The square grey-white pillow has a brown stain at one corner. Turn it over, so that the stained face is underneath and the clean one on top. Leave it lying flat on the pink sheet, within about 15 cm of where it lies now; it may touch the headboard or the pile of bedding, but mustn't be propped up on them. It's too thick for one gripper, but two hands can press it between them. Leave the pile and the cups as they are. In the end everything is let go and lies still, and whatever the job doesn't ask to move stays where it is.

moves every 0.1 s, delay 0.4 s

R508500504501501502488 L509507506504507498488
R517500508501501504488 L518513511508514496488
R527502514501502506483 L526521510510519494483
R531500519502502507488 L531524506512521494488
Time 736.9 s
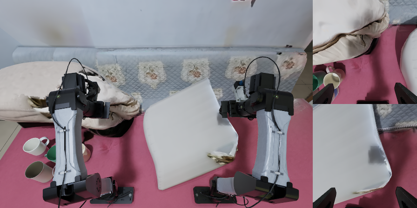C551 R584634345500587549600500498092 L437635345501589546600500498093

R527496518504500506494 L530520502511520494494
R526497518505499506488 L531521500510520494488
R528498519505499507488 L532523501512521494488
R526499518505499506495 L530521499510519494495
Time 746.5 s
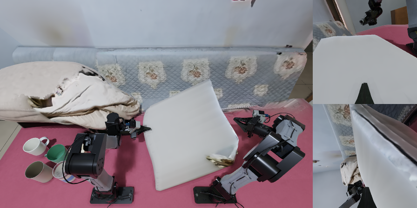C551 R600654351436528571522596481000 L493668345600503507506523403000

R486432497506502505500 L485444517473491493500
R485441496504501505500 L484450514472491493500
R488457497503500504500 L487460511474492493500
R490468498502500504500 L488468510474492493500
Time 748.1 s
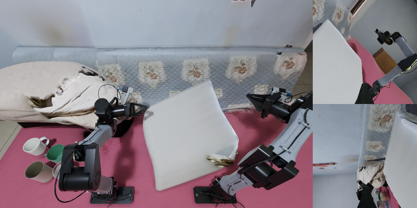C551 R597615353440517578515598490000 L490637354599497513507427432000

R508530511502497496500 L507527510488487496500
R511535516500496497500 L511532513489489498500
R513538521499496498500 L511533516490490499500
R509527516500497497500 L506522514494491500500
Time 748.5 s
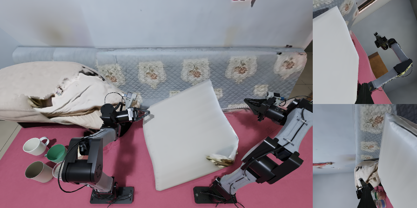C551 R601627356438518576515598489000 L493648355599496516505413450000

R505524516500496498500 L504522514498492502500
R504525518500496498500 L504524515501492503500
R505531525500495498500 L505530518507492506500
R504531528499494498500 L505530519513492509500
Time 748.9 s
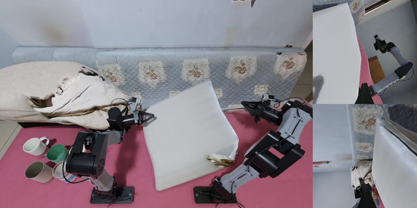C551 R605639362435520573517598489000 L498659357598498521506408462000

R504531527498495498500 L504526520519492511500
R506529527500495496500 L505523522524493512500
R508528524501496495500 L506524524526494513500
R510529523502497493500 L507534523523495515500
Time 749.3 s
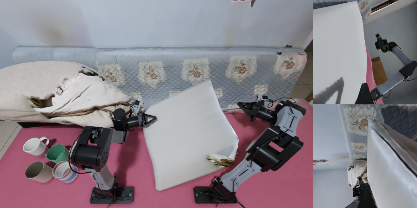C551 R606648368432520570518598489000 L501667359597502523510408463000

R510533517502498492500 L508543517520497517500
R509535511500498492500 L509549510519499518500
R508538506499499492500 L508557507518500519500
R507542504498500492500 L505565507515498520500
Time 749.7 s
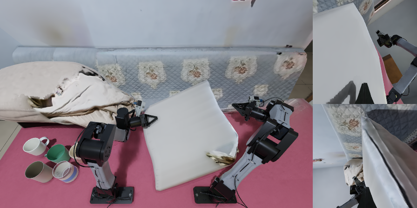C551 R607660376428523566519597487000 L502673364596506526521419445000

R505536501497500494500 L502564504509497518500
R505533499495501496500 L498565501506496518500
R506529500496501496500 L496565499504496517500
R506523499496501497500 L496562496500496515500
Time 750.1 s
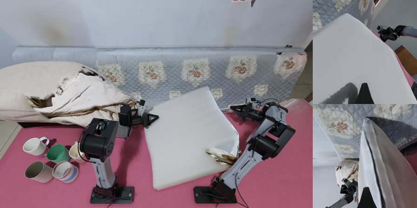C551 R610673380430529565529595490000 L504679369596512527529442424000

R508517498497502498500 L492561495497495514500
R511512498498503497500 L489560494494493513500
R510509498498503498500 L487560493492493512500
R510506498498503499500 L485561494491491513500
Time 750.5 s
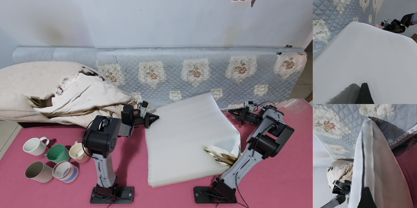C551 R611681380431534565533593487000 L505684372594517530534461415000

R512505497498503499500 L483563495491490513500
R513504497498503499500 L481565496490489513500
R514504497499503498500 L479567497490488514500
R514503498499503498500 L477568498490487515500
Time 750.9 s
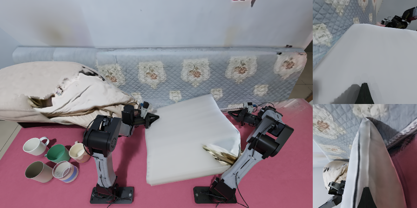C551 R612683380433536565536592486000 L505684373594518530535467412000

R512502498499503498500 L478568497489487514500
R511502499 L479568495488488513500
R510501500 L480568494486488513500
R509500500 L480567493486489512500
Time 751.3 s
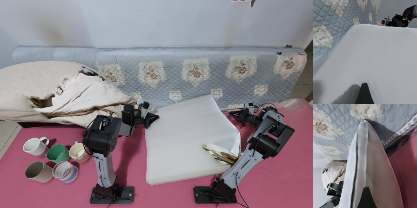C551 R614684379434537565537592485000 L505685373593518531535471411000

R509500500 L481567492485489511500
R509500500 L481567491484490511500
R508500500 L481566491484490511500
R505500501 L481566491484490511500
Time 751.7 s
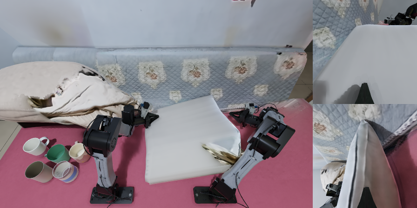C551 R614685379435539565538591484000 L504685374592519534538475411000

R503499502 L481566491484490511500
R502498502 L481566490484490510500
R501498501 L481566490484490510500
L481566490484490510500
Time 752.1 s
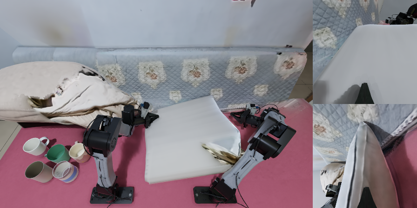C551 R616685378436539566538591483000 L504685375592519534538475411000

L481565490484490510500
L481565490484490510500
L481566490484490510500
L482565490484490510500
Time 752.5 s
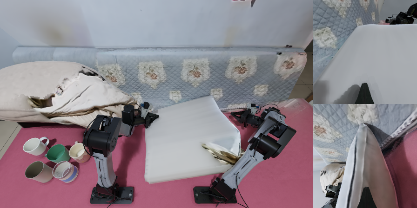C551 R617685379436539566538591483000 L504685375592519534538476411000

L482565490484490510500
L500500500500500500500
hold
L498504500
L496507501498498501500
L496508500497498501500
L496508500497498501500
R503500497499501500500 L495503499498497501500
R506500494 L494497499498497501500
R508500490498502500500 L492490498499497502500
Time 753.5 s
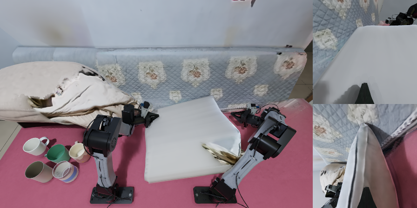C551 R617685379436539566538591483000 L504684375592519534538476411000

R509500489 L491483497501497502500
R507499488498501498500 L491472495507499502500
R506499488499500497500 L490463495512499503500
R505499487499500497500 L486452493520500506500
R504498485499500496500 L482443492527501507500
R503498483499500496500 L480447490531501509500
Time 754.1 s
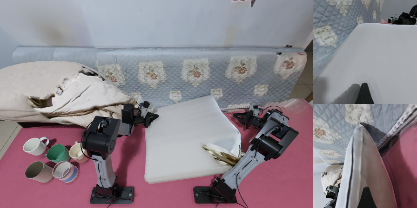C551 R620685376438540567536591479000 L504684374591523534539473412000

R501498480498499496500 L479457489531501509500
R499498476498499497500 L475473484528500510500
R499498474498499496500 L470488481524499510500
R499497474498499495500 L466494476523498510500
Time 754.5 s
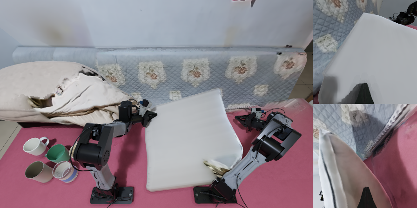C551 R622686372439542567536590476000 L501672370591524535538490408000

R498495475499498495500 L465493472523498510500
R496494481500498495500 L474491477519499508500
R496495480500497495500 L475492477518500508500
R495496478499497496500 L473496474517499509500
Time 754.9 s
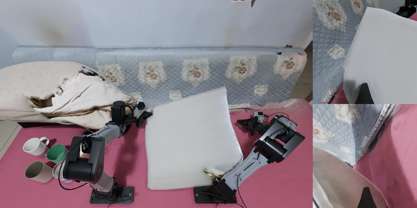C551 R624688365440545566535589471000 L493668365588525540538513409000

R496495481500498496500 L476497477515499507500
R497496479500498495500 L480496477517500508500
R495496477499497496500 L481500474517500508500
R495496474499497496500 L483506470518501509500
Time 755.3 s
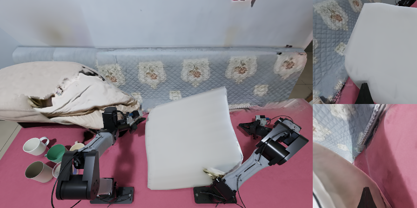C551 R624689359440548564536588469000 L483670356585528545539527412000

R496498475500497496500 L487509471519503510500
R495498476500496496500 L490517471518504510500
R495497478500496496500 L491522471518504510500
R494497480500495496500 L492523473517504509500
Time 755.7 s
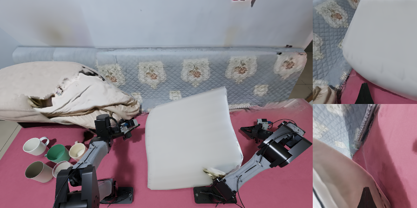C551 R625690354440549563537587467000 L478671349582529549537539416000

R494497483501495496500 L494521477516504508500
R493497487501496497500 L496514483514504507500
R493497488501496497500 L497512487512503505500
R492497489500496498500 L498509490511503504500
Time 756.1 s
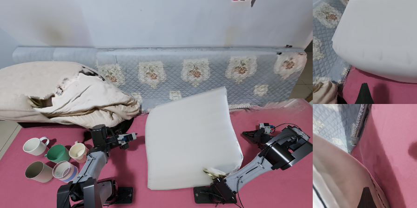C551 R626691348440551562538586466000 L475679340581530551530552420000

R493496489500497499500 L498509491509502503500
R493496491 L498505494507501502500
R493497492 L498505496506501502500
R493497491500497499500 L498505496506501501500
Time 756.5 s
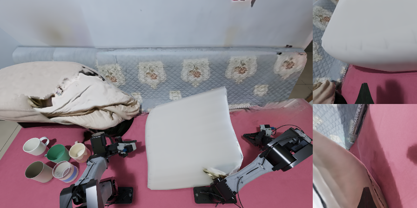C551 R626691344439552560541585467000 L474686334581531550523562425000

R492497491500497499500 L498506496505502501500
R493497492500497499500 L499503496504501501500
R493498492500497500500 L500503497505502501500
R492498491500497500500 L500504497504502500500
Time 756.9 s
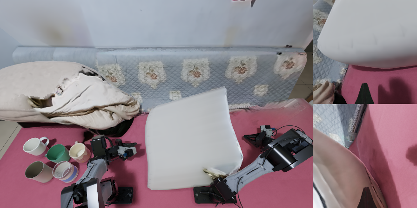C551 R626691343439552560541585468000 L473689332581531550520566427000

R493498492 L500504497503502500500
R493498493 L500500498503501499500
R492498494 L499498499503500499500
R492498495 L499497499
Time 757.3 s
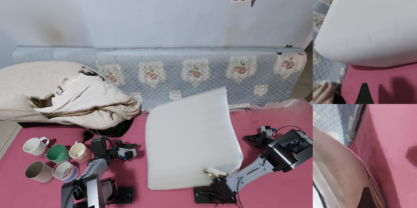C551 R626691342439553559543585468000 L474691331582531549517568428000

R492498495 L499498499
R493498495 L499498499
R495497496 L499498499
R497497498 L499498499
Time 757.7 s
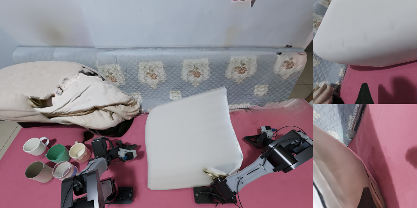C551 R626692341439553559543585469000 L474692331582531548516568429000

R499496499 L500497500
R500496500 L500498500
R500497500
hold
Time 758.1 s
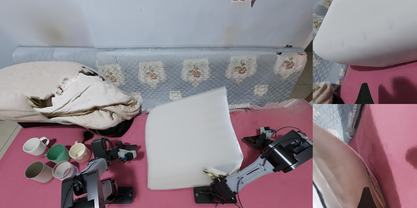C551 R624692340437552558542585469000 L474692331582530549517569430000

hold
hold
hold
R497507494 L504510490500502502500
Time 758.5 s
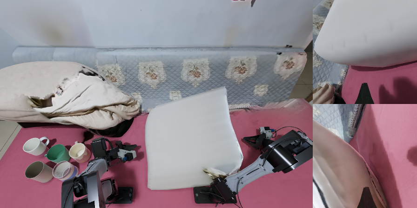C551 R624691340437553558543585469000 L474691331582529549517570430000

R494514487500502500500 L508520479501504503500
R495514488 L507519481502504503500
R493514488501502500500 L510518481503507504500
R491514489502502499500 L512518481504510504500
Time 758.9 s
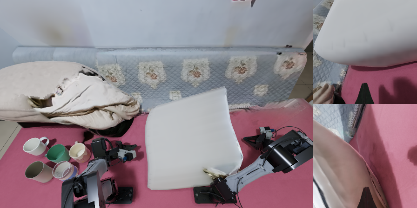C551 R624691340437552558543585469000 L474692330582529549517569430000

R487513489 L516519481503512504500
R487511490 L519516484503514503500
R482507493 L523510489502517502500
R478506495501498499500 L525507493501519501500
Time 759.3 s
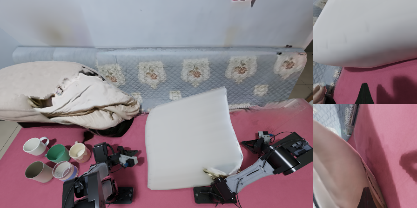C551 R620696334438552559541585468000 L476698324583531546513569429000

R476504496500497500500 L524503498501518501500
R478505498499496501500 L521497506504517500500
R479506498498495502500 L516492507506513498500
R479507497496494504500 L512489504506510495500
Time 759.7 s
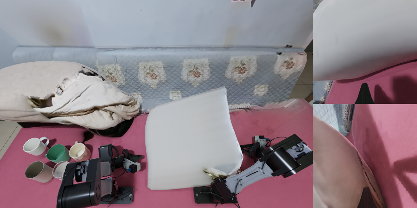C551 R615699331439552560541586468000 L482703319589532533502569428000

R478507496495494505500 L509486501506508494500
R473507495494492507500 L509485500505508493500
R474502498494493506500 L509480504508508491500
R477496503496493506500 L509475508510508490500
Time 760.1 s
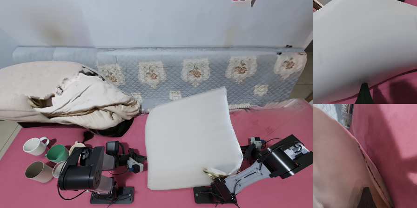C551 R610699329437551559540586468000 L488703318593532519491568428000

R477490506496493506500 L508471510511509489500
R476486509496493507500 L508468511512510488500
R478486509497494507500 L507468513513510488500
R480489508497496507500 L507471510513510489500
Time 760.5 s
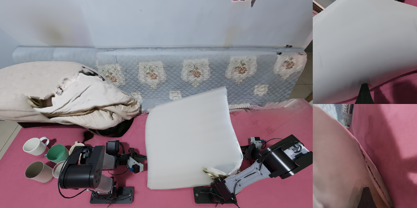C551 R610699330438552559541586468000 L488702319593530520491572431000

R481493506497497508500 L507476506511510491500
R483494506497498508500 L507480505509509492500
R486493507498498507500 L506482506509508493500
R489493507499499506500 L505484506508507493500
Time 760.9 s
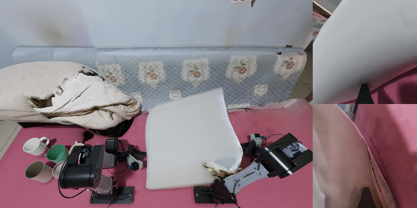C551 R609695332437552557544585471000 L487699323594526521494576435000

R490493507499499506500 L505485506508506494500
R489494507499499506500 L505486505506506495500
R489495507499499506500 L505487503504506495500
R489495506499499505500 L505488502503506495500
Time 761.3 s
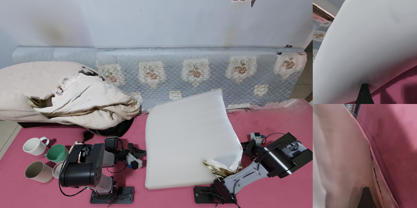C551 R609694332437552557544585471000 L487698324595524522494579438000

R489495506499499505500 L505488502504506495500
R489495506499499506500 L505488502504506495500
R490496505499499505500 L505489501504506496500
R490497504499499505500 L505490500503506496500
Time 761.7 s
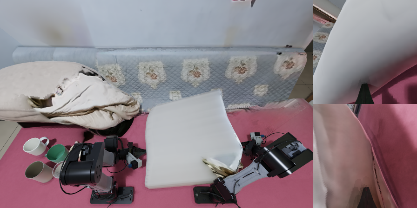C551 R609694333436552557543585471000 L487698325595523522494580440000

R490497504499499505500 L505490499503506496500
R490497504499499505500 L505491499504505496500
R490497504499499505500 L505491499504505496500
R490497504499499505500 L505491498503505496500
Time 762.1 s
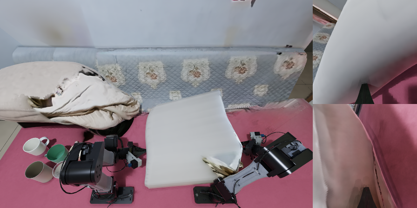C551 R609694333436552557543585471000 L487697326595522522495580441000

R490498503498499505500 L505492496501505496500
R490498503498499505500 L505492496501505496500
R490498503498499505500 L505493497501505496500
R490499503498499505500 L505493497501505496500
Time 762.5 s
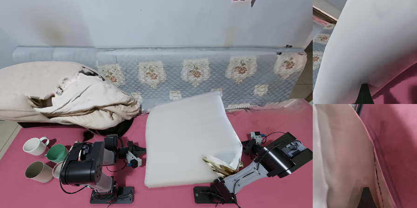C551 R609693333436551558543586471000 L487696326595522522494582442000

R490499502498499505500 L505493497501505496500
R490498502498499505500 L505493497501505496500
R490498503498499505500 L505493497501505496500
R490498503498499505500 L505493497501505496500
R490498503498499505500 L505493497501505496500
R483497501497498507500 L509486495503509494500
R476496499495496509500 L513479493505513491500
R476476501492503513500 L513461497505513489500
R476457504489509518500 L513445499504513488500
R475442505490515521500 L512436504500511487500
R474438507492520524500 L511434508497510487500
R473439507495520527500 L509440510488508487500
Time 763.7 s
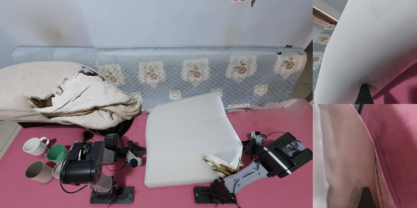C551 R609692334437551558542586471000 L487695327596521521495581442000

R471439507496520530500 L508442511483508487500
R470437511499518531500 L508444511481508487500
R470435514500515531500 L510444510480509487500
R470433517505508527500 L510446509477510488500
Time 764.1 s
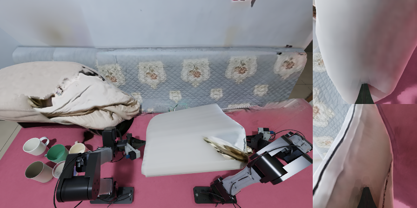C551 R609672335446547569528588462000 L487680334597514522502579439000

R470431520511502523500 L511450508473510489500
R467433521514497517500 L510455507474509490500
R466434519516494512500 L509459507475508490500
R463435516518491506500 L507464505473508490500
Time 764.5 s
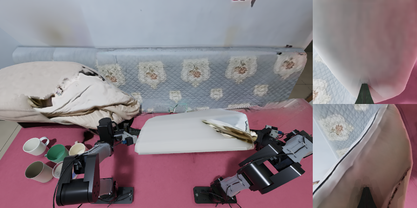C551 R606654337453536581505592461000 L485666343597507525514569429000

R461436514520489501500 L505467505471507490500
R462440511520488498500 L506467503471506490500
R463441508519487498500 L507465503472506490500
R468441507519488498500 L511461503472507490500
